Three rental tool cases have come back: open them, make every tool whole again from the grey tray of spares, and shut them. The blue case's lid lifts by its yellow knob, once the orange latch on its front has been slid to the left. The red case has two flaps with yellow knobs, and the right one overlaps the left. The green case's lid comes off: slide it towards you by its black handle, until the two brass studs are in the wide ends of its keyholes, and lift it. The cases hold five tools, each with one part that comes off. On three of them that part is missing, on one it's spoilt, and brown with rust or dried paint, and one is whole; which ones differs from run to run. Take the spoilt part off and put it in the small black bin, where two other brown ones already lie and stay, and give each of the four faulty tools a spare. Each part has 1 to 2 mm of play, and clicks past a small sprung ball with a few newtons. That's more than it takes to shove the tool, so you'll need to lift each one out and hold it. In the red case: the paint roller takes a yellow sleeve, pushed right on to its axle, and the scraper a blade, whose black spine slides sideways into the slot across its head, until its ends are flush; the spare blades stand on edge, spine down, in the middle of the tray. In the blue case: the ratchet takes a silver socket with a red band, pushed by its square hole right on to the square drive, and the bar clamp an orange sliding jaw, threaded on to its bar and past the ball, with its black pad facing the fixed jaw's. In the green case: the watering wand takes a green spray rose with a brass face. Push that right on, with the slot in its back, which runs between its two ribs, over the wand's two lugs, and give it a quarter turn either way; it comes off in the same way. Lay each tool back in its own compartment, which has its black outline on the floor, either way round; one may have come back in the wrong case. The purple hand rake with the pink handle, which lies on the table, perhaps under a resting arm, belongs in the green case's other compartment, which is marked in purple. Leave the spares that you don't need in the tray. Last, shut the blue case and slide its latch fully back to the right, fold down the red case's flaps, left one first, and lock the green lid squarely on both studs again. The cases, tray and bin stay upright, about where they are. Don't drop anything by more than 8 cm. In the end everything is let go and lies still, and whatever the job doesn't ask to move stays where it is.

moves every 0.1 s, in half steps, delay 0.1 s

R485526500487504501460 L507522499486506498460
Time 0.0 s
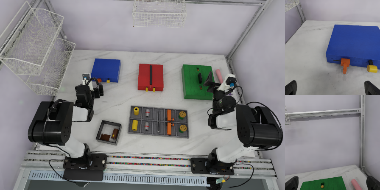C559 R600660375518480596598507483094 L430694379486538592599507513094

R470554500471508501460 L514542497474512496460
R468558500469508502460 L515544500472512495460
R460558492468508500478 L520532508474514494479
R455558488466508499487 L516526513474512494488
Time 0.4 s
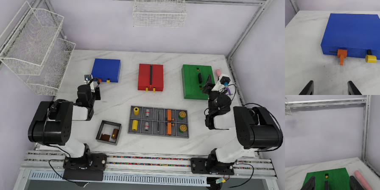C559 R595665376517489598598506483047 L431699378490546588599506509046

R441562486462506497500 L515528515472514495500
R458550487470506499500 L512524514478510495500
R460548488472506499500 L511526511478510495500
R453544489474506500500 L511526511476512496500
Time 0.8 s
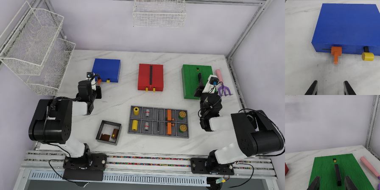C559 R585674374517506598599502483034 L434702380496557582600504502035

R432540491473502502500 L512520518476512496500
R450520495483502504500 L508512516482510497500
R457518495482504506500 L506506522486508496500
R451524493481504505500 L502502527490506498500
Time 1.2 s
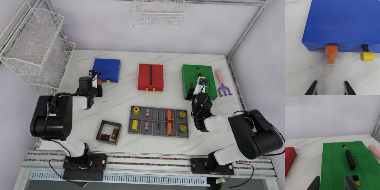C559 R574681373514519597599499486034 L436705382501565576600502497035

R431526493478502506500 L500494541493504497500
R448518496482502506500 L500490537
R453526493481504505500 L499492523
R449536492477504503500 L499498508
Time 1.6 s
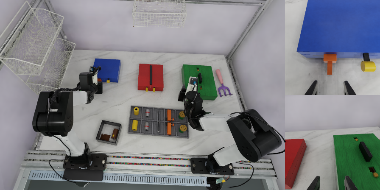C559 R564684372511529595599500489034 L436705387503568574600501495035

R430540491472500504500 L498500506
R448534494480502502500 L497498507
R454536492478502502500 L497494507
R448542489474502500500 L499494508
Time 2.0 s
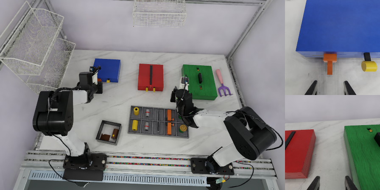C559 R553688371507538592600501492034 L436705386503569573600500495035

R428542490471500501500 L500494504
R445532492478500500500 L501496503
R451536488477502499500
R449542487475502498500
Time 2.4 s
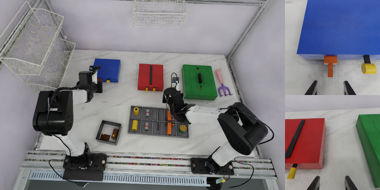C559 R542693371504549587600501495034 L436704387503568573600500495035

R433542489472500499500
R448534489478500500500
R457526493483500499500
R463520495487500501500
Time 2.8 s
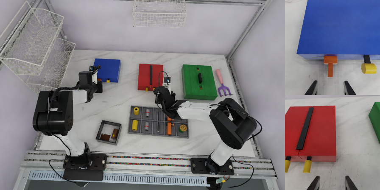C559 R533697370502558581600501497034 L436704387503568573600500495035

R454512501490498502500
R454510501493496501500
R462508502495496502500
R470508500
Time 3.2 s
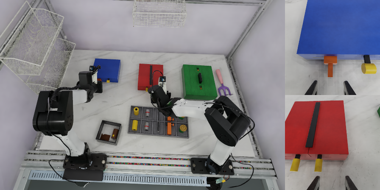C559 R526699371501561579600501498034 L436704387503568573600500495035

R474508500
R474506500496498500500
R473504502
R476504501
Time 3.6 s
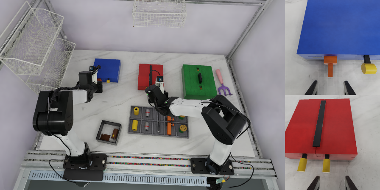C559 R523699371500562578600502499034 L436704387503568573600500495035

R480506500497498501500
R484508498
R488506497
R490504498
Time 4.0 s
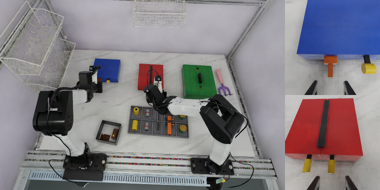C559 R521699372499563578600502500034 L436704387503568573600500495035

R490504498
R490504498
R490502498
R492502499
R496502500
hold
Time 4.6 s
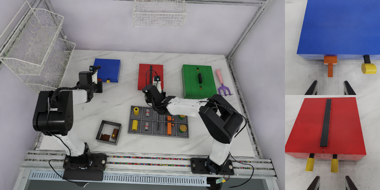C559 R520700371498563578600502500034 L436704387503568573600500495035

hold
hold
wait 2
R504508510498504499500 L499518517496500500500
R509516521498506499500 L499538534494500500500
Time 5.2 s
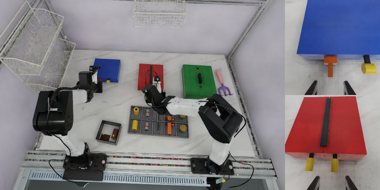C559 R520700371499563577600502500034 L436704387503568573600500495035

R512524529496508498500 L500542537492500499500
R516528530496508498500 L502542522491502501500
R516522530496508498500 L502522510
R511516526498506499500 L502508505
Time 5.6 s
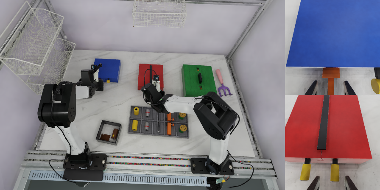C559 R520704375501565576600501497034 L436709393503571571600500495035

R506508516 L500508500
R505504509 L502512496
R507502505 L502514496498500499491
R506500507 L502514496498500499491
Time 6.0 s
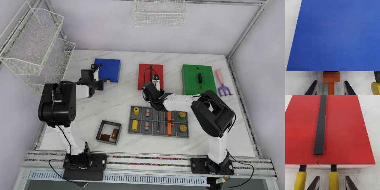C559 R520705377503565576600501496034 L436709393503570571600500495035

R506500507500502500494 L499512497498500499489
R508502508500502500494 L501508498498500499493
R507502505500502500492 L501504498500500500477
R506504502500500500495 L501502498500500500479
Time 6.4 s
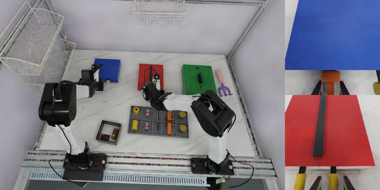C559 R521705378503565576600501495028 L436710393504571570600500495022

R502502501500500500473 L500504500500500500480
R500502500500500500475 L500502500500500500480
R503502499501500498488 L500502500500500500480
R503502499501500498488
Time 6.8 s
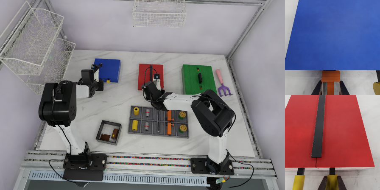C559 R521705378503565576600501495013 L436710393504571570600500495021

R503502499501500498488
L496506500500502500490
L489510500502506501490
R512486496497500497490 L483510499
R521470491496498494490 L473512497
R531454493498496495490 L464510498498500499490
R542440493497494497490 L460510498498496499490
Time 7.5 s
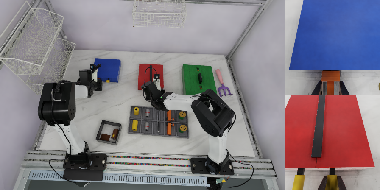C559 R521705378503565576600501496013 L433710394505570571600500493021

R555438493 L471510497
R561446493499496497490 L482510497
R565460495501496498490 L489510495
R567470495503496497490 L491510496
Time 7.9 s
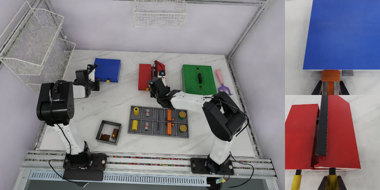C559 R527697378501565576600503497013 L430710394505569572600500493021

R570486499503498497490 L491510496
R567496500504498495490 L491510496
R563512500505498498490 L491510496
R559522503 L493510495
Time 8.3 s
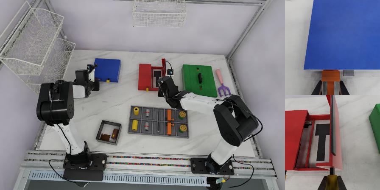C559 R538695377501564577600502497013 L430710394505569572600500493021

R550536504506500502490 L495510496
R533538505505500504490 L495510496
R513522505506498507490 L495510496
R503516503504498506490 L495510496
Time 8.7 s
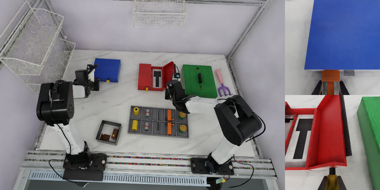C559 R548702377504564577600499495013 L430710394505569572600500493021

R499512502502498505490 L495510496
R500514500 L496510494
R498514499500498504490 L496510494
R499514497 L495510496
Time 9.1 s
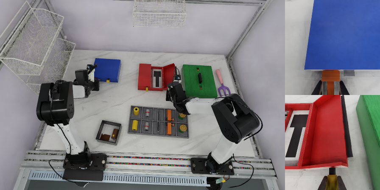C559 R549705377504564577600499495012 L430710394505569572600500493021

R500512496498500504490 L495510496
R500514494 L498510495
R500516494497500501490 L496510494
R501516492 L496510494
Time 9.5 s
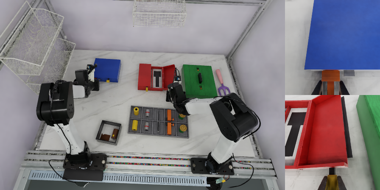C559 R549707377504564577600500495012 L430710394505569572600500493021

R500510494 L498510495
R500506494 L495510496
R500504494 L496510494
R500504494 L496510494
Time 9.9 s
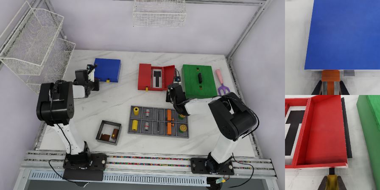C559 R549708377504564577600500495012 L430710394505569572600500493021

R500504494 L498510495
R500504494 L495510496
R500504494 L496510494
R500504494 L496510494
R502502494 L496510494
R502502496 L496510494
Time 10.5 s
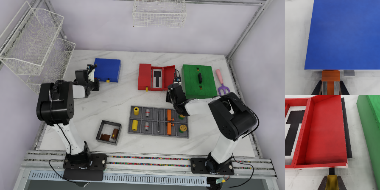C559 R549708377504564577600501495013 L430710394505569572600500493021

R502502496 L496510494
R502502496 L496510494
R502502496 L496510494
R502502496 L496510494
R502502496 L496510494
R502502496 L496510494
R502502496 L496510494
R502502496 L496510494
R502502496498500499520 L496510494496498500514
R502502496498500499520 L496510494496498500512
R501500498498500499517 L496510494496498500510
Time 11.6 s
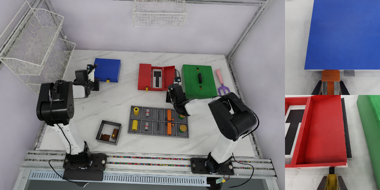C559 R550710375504566575600500495023 L429711394505570572600500493027

R493484512507500503500
R490476520511500505500 L503484503
R489474521511500505500 L505484504
R488462504512498507500 L504470491506500500500
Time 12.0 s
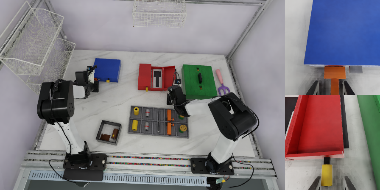C559 R551712373505568573600498495031 L429714393504572570600500494032

R485450485514494508500 L503458477509500499500
R497452455508496506500 L507452457506498500500
R508470428499498502500 L516452446503496499500
R518490414490502498500 L520462441498494499500
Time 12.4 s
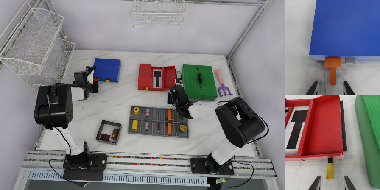C559 R550704371501563577600502497031 L429709389503570571600500495032

R530504406482502492500 L527468444496494498500
R536510402474502489500 L539472449496494500500
R542512398471502486500 L543472455496494500500
R535518421476502486500 L530482465496494500500
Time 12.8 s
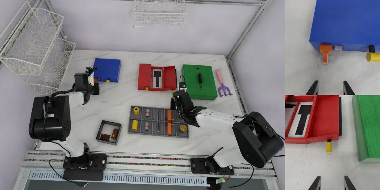C559 R552699359499566575600502499031 L433702382502570571600500498032

R540516430469498491500 L540488488496496498500
R548512437463496495500 L553494507
R556502454458492498500 L570500529496504498500
R558492476460490498500 L574500550501508498500
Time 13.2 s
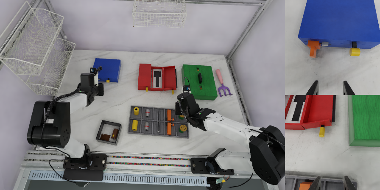C559 R557697350500574567600501500031 L441700380502571570600500498032

R547492491460486497500 L562506558500506500500
R547496502462486497500 L539508538
R551498513462488497500 L519500521
R558500522462494497500 L503496508
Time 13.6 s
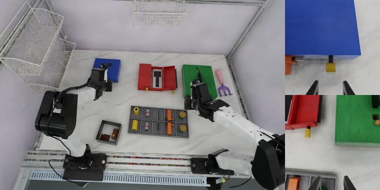C559 R567691353499582557600502500031 L451701387505572569600499493032

R538508512468492498500 L500496506
R534508516470494499500 L501496507
R536508523470494499500 L501496507
R545504543470498500500 L501496507
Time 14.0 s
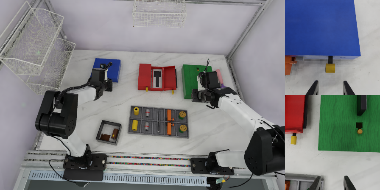C559 R576688359500588548600501499031 L451701387504572570600500494032

R548506552472500499500 L502498505
R541514554473498502500
R533518551473498502500 L502504501
R527526555473498502500
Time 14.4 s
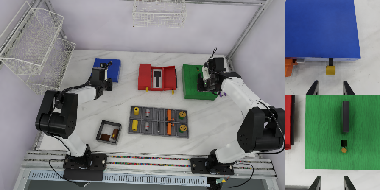C559 R584686371502591541600500496031 L450700387504571570600500494032

R522528557476498501500
R518532555476498501500
R514532549480498502500
R511530541484500502500
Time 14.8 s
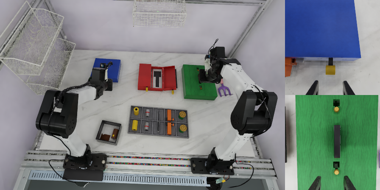C559 R589686384502593536600499496031 L451701387504571570600500494032

R509528532486500503500
R505528524488500502500
R505528519488500502500
R504528512488500502500
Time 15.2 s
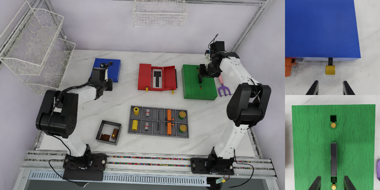C559 R591687392503593536600499495031 L451701387504571570600500494032

R504528510488500502500
R503528508488500502500
R504530506488500502500
R504532506488500502500
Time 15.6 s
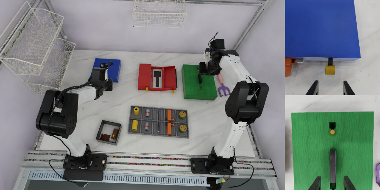C559 R591686396503593536600499495031 L451701387504571570600500494032

R504532506488500502500
R503532503488500502500
R501530498488500502500
R499530493488500504500
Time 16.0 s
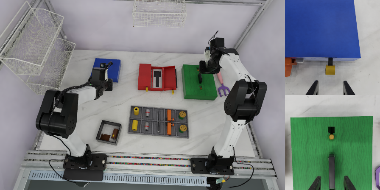C559 R592686398503593536600499494031 L451701387504571570600500494032

R499530491488500504500
R499530491488500502500
R499532491488500502500
R499528493490500502500
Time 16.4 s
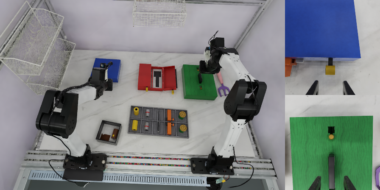C559 R592687398503593536600499494031 L451701387504571570600500494032

R499518493493500501500
R499504497
hold
R499496502
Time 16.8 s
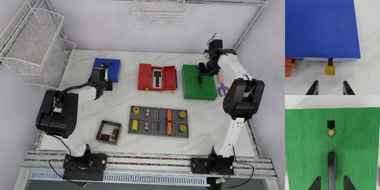C559 R592691396502595531600500494031 L451701388504571570600500494032

hold
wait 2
R498514499497500501500 L499510508497502501500
R496530498493500501500 L498520516
R495544496490500502500 L497530523495500502500
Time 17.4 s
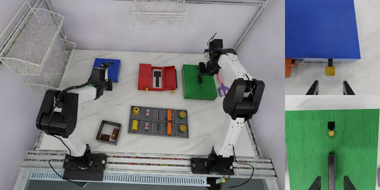C559 R592690397502595531600500495031 L451701388504571570600500494032

R495554496488500502500 L495534522492500503500
R497548497488500502500 L496528520493500501500
R496540498491500501500 L495520517
R498526499 L497514507
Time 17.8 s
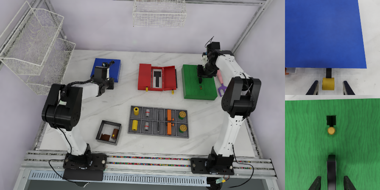C559 R592697396501597526600500495031 L451706392504573568600500494032

R497512501 L495510502
R498504504 L494506500
R497502503 L494504500
R498502504500500500496 L494506500
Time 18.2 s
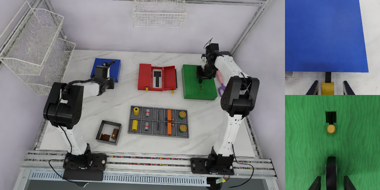C559 R592699396501597524600500495031 L452706393504574568600500494032

R498504504 L494506500
R499504502500500500492 L494506500497500501495
R498504499500500500495 L496504498497500501495
R500502500500500500474 L498504499497502501470
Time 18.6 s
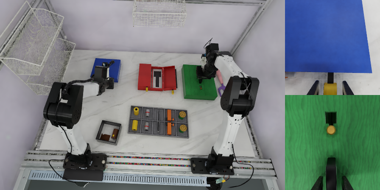C559 R592700396501597524600500495025 L451707393503574567600501495029

R500502500500500500476 L501504498497502501472
R500502500500500500489 L500504496497500501486
R500502500500500500489 L500504496497500501486
R500502500500500500489 L500504496497500501486
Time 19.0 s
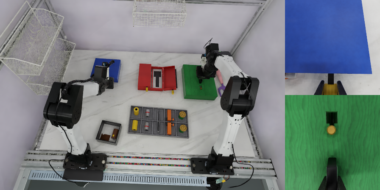C559 R592700396501597524600500495012 L451707394503574567600501494016

R500502494 L500478500504502500490
R500502489 L501452503512504498490
R498502484498500499490 L500428511518502499490
R498502478 L499404517524502499490
R498500478496496498490 L500386526529500499490
R500498478496492498490 L501380535531500498490
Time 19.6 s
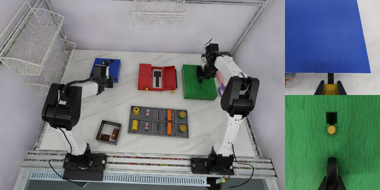C559 R592700396501597525600500495012 L451702394504572570600501493016

R500498478496502500490 L503378545533500499490
R500496478497512503490 L504376554536500497490
R498494478496500500490 L505368567540500497490
R498492478497488497490 L505360576543500496490
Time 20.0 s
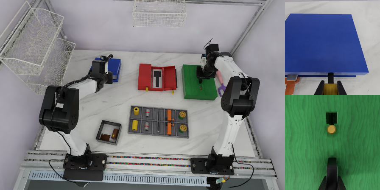C559 R592700396501597525600500495012 L451694397504568573600501493016

R498492478496498500490 L506362580543502496490
R498492478497510503490 L506374580540502497490
R500492478496504500490 L506396580536500497490
R498492478496494498490 L505414578529500497490
